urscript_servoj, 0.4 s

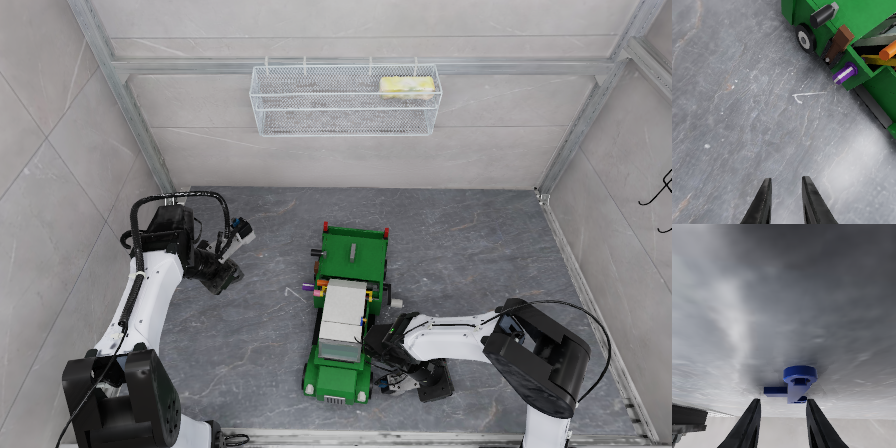R joints 55 108 57 -62 19 -37, 162 -165 16, 4 -51 -86, 99 10 -1, 34. L joints 7 85 71 -55 23 47, 339 284 181, 38 -36 -85, -69 -72 0, 24. Camera -111 65 899, 63 0 -78, 0 -100 0
servoj([0.9617, 1.8924, 0.9897, -1.0847, 0.3333, -0.6502]) # right
rq_move(162) # right
servoj([0.1302, 1.4775, 1.2444, -0.9616, 0.4090, 0.8148]) # left
rq_move(190) # left

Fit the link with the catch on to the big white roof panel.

servoj([0.9483, 1.8882, 0.9847, -1.0585, 0.3389, -0.6531]) # right
rq_move(255) # right
rq_move(189) # left
